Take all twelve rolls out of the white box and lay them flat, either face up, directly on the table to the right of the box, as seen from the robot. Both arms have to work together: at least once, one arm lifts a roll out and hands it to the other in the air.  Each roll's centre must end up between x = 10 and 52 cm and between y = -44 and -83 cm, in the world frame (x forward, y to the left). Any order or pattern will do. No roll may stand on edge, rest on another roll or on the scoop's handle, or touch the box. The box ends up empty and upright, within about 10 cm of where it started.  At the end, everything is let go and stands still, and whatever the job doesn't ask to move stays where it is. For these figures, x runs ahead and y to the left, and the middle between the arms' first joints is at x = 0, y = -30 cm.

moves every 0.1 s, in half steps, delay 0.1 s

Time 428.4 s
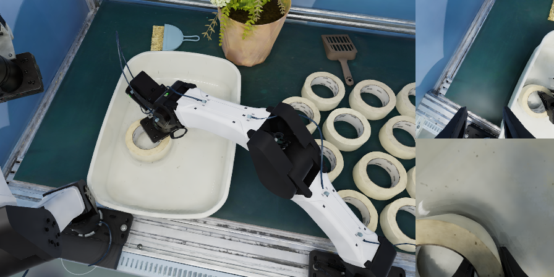C561 R466682357476591533579499561026 L410625347483587546594500534042

R505394507500498502490
R537406503497490496490
R564410502496482491490
R585424498494474489490
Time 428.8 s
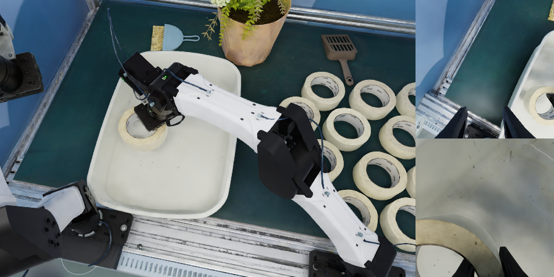C561 R468669357475591533577498564026 L410625347483587546594500534042

R596434500494470489490
R597446496494466489490
R560464493495472493490
R554470484493470495490
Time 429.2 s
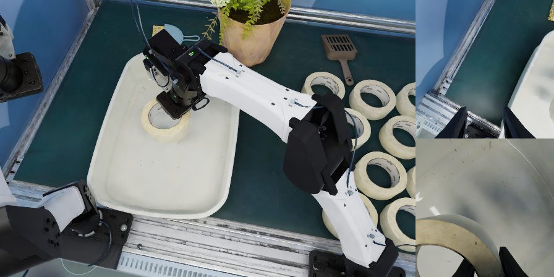C561 R484661359478593529570494571026 L410625347483587546594500534042

R561474478493468495490
R576470471491464496490
R555464479494470499490
R558460485496472503490
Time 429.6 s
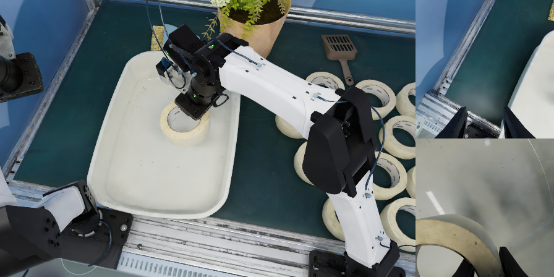C561 R494659356479595522559494580026 L410625347483587546594500534042

R562468474494468503490
R576474463492464500490
R549474470493470503490
R551472470495470505490
